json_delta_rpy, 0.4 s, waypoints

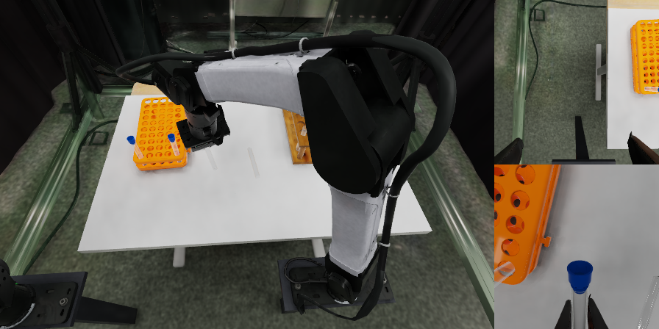R 316 -39 77, 28 5 -96, 35 -94 5, 12. L 271 353 295, 44 -2 -90, 1 -100 3, 92. Camera -68 -100 551, 56 -6 -83, -7 -100 3

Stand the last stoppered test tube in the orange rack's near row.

{"right": {"position": {"x": -17.9, "y": 31.9, "z": 54.1}, "rotation": {"roll": -0.9, "pitch": -29.6, "yaw": 4.4}, "grip": 0.00}, "left": {"position": {"x": 0.1, "y": -0.1, "z": 0.3}, "rotation": {"roll": 0.0, "pitch": -0.1, "yaw": 0.0}}}
